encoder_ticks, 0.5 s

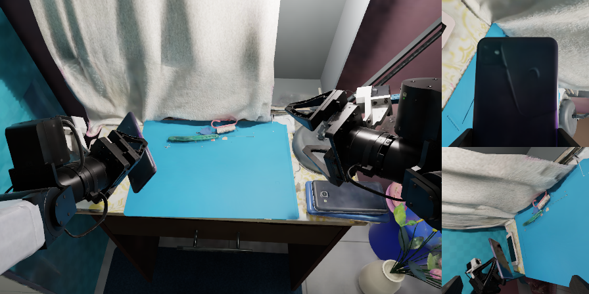R joints 10 78 44 4 -32 62, 367 -72 190, 63 65 -43, -16 -43 -89, 95. L joints 12 79 32 7 28 -42, 359 226 106, 75 -32 -58, 30 -62 73, 73. Camera 46 38 581, 59 4 -81, 6 -100 -1
2167,2938,2546,2090,1688,2749,95,2184,2948,2409,2122,2364,1574,73

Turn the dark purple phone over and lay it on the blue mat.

2227,3214,2573,2513,1523,3029,95,2125,2911,2358,2328,2543,1255,62
